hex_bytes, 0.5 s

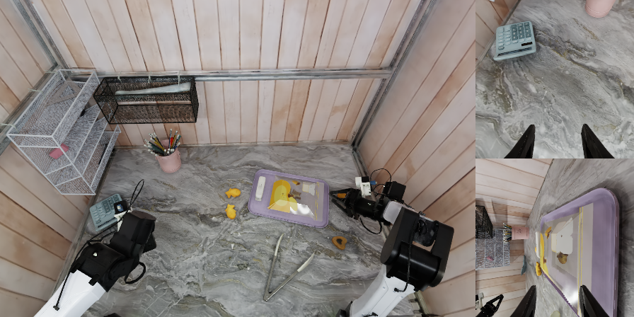R 333 803 476, -70 39 59, 42 90 -10, 43. L -307 713 305, -25 74 62, 92 0 38, 48. Camera 894, -1 77 64, 100 2 0

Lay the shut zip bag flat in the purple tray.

8246D775A8098017FE8818008008008008008007C6
